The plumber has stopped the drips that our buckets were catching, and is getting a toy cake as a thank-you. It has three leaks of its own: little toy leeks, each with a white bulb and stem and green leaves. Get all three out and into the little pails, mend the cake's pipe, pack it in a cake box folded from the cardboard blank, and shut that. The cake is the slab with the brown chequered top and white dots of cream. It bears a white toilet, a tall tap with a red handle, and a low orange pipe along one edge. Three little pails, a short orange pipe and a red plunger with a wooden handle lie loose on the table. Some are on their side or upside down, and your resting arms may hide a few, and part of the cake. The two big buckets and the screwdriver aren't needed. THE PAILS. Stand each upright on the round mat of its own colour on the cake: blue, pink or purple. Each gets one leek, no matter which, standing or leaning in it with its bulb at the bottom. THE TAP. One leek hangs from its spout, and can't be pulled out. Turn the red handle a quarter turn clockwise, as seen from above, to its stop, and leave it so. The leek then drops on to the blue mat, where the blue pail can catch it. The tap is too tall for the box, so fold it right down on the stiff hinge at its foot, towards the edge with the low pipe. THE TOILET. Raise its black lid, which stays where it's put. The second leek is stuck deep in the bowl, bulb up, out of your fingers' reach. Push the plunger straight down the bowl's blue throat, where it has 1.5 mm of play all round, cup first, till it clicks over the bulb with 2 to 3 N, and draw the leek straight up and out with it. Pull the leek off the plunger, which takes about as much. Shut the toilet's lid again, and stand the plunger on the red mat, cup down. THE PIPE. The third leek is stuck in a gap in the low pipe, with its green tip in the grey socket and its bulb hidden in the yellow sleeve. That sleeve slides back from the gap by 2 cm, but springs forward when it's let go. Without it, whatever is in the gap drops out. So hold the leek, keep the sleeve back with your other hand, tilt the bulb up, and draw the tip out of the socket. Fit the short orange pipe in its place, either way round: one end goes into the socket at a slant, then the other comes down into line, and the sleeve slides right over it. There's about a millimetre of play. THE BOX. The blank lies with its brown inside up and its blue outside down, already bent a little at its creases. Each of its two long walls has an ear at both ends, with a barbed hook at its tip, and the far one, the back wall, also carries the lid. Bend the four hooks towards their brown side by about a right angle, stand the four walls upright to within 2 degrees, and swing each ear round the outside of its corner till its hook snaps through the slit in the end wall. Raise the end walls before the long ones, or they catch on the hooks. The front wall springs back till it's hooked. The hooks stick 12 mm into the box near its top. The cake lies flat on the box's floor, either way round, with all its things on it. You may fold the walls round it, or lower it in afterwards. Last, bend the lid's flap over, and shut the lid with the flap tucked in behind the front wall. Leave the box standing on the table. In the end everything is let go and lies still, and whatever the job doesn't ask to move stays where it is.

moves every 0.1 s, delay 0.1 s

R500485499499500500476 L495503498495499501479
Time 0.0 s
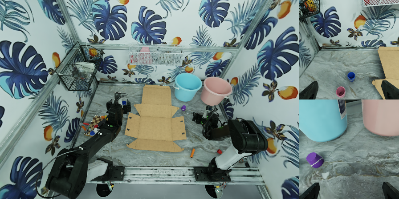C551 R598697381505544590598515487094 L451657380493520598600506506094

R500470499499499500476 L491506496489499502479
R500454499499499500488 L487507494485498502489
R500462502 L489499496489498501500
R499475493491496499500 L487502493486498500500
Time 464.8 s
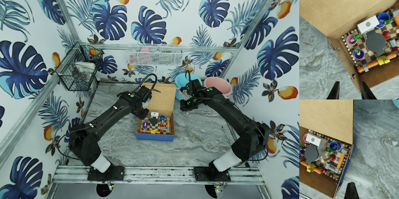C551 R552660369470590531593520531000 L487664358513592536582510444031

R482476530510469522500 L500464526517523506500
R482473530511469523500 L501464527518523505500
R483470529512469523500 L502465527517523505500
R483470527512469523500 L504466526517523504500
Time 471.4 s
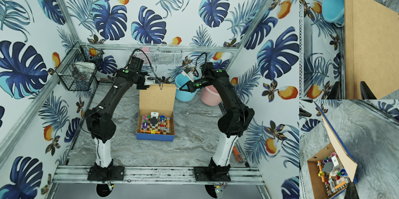C551 R550643394424562523552536577000 L500637399551570550495560420031

R498499499
hold
hold
hold
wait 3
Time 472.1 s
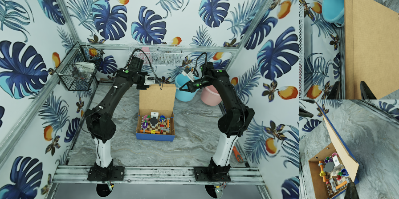C551 R550642394424561522552536578000 L500637399551570550495560420031

hold
hold
hold
hold
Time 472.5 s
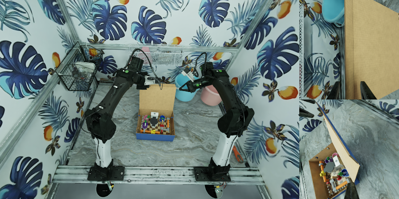C551 R550642394424561522551536578000 L500637399551570550495560420031

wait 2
L505504504
L509507508
L511510511501500500500
L512513513
L512519514
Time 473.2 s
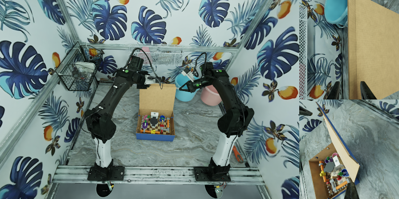C551 R550643394424561522551536578000 L501635399552569551495562422031

L510522515
L509523516499498502500
L508522516499497502500
L509522516499497501500
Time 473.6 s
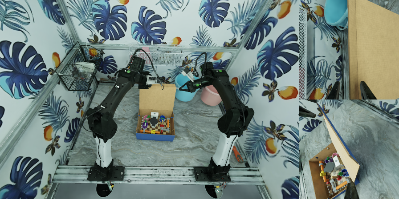C551 R550643394424561522551536578000 L503637401553568551494562422031

L507521515499497502500
L505520514499497502500
L503519512499497502500
L502518512498497502500
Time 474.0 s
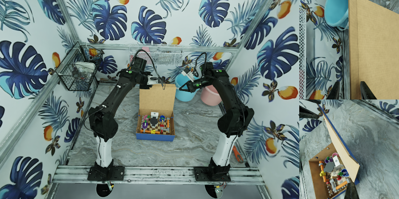C551 R550643394424561522551536578000 L505638402553568551494563422031

L502518511498497502500
L502519511498497502500
L502519510498497502500
L502519510498498502500
L502519510498498502500
L502520510498498502500
L502520510498498502500
L501520510498498502500
L501520509498498503500
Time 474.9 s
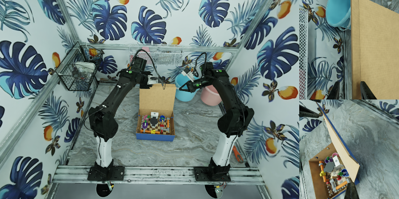C551 R550643394424561522551536578000 L505637402553567552495563423031

L501521509497498503500
L501520509497498503500
L501520509497498503500
L501520509497498503500
L501521509497498503500
L501521509497498503500
L501519508498498502500
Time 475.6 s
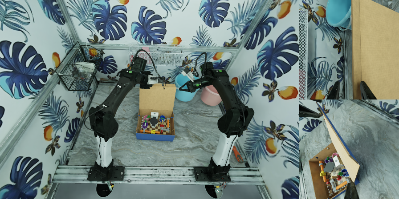C551 R550643394424561522551536578000 L505639403552568551495563422031

L500514506498498502500
L500513505499498502500
L500512505499498502500
L500513505499498502500
L500513505
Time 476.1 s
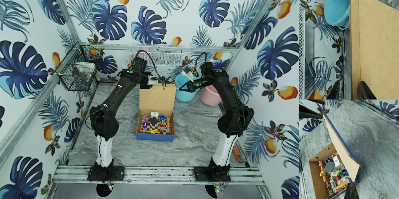C551 R550643394424561522551536578000 L505639404552568551495563422031

L500513505
L501513505
L501513505
L500512505
L501513505
L501513505
L501513505
L500512505
L501512505
L501512504
L501512504
L501512504
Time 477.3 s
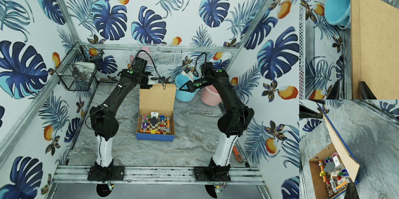C551 R550643394424561522551536578000 L505639404551568552495563422031

L500512504
L500512504
L501512504
L501511503
L500510503
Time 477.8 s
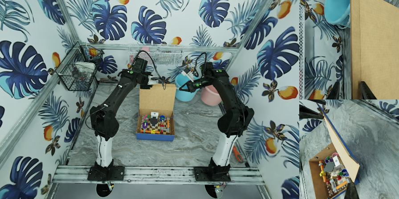C551 R550643394424561522551536578000 L505640404551568552495563422031

L500510503
L500509503
L501509502
L500512503
L501515504
L501517505
L500513504
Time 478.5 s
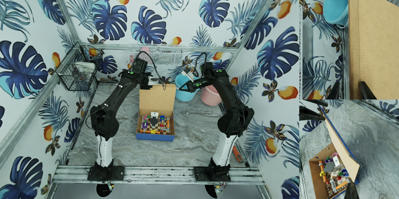C551 R550643394424561522551536578000 L505642404551569552495562422031

L500509504
L500507504
L500507503
L500507503
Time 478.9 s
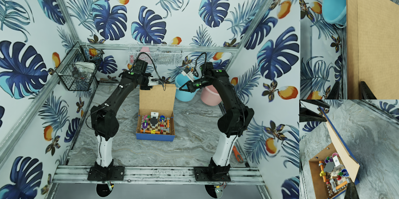C551 R550643394424561522551536578000 L505642405551569552495563422031

L500507503
L500508503
L500508503
L499508503
L499508502
L500508502
L500508502
L499507502
L499507502
L499507502
L500507502
L499507502
L499507502
L500507502
L500506502
L499506502
L500506502
L500506502
L500506502
L500506502
L499503501499499500495
L499500499499499500495
L499499499499500500490
L499499499499500500490
